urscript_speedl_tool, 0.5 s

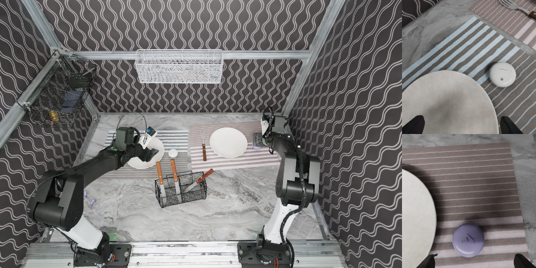R 309 799 603, 0 79 61, 100 -2 2, 72. L -233 774 540, 38 67 64, 76 16 -63, 73. Camera 888, 0 78 62, 100 0 0

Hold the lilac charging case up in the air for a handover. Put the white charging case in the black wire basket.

speedl(in_tool([0.000, -0.002, 0.003, -0.03, 0.03, 0.01]), a=5) # right
rq_move(52) # right
speedl(in_tool([0.065, 0.044, 0.061, -0.39, -0.44, 0.33]), a=5) # left
rq_move(52) # left
